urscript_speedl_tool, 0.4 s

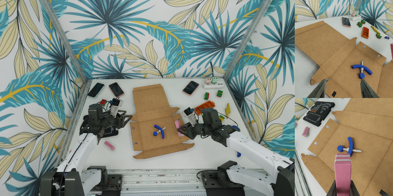R 167 724 360, -74 60 32, 61 39 69, 17. L -120 672 422, 72 39 58, 69 -27 -67, 52. Camera 859, -1 78 62, 100 2 0

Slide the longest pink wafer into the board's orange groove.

speedl(in_tool([0.121, -0.134, 0.075, 0.89, 0.69, -0.86]), a=5) # right
rq_move(252) # right
speedl(in_tool([-0.044, 0.188, 0.083, -1.17, 0.40, 0.60]), a=5) # left
rq_move(158) # left
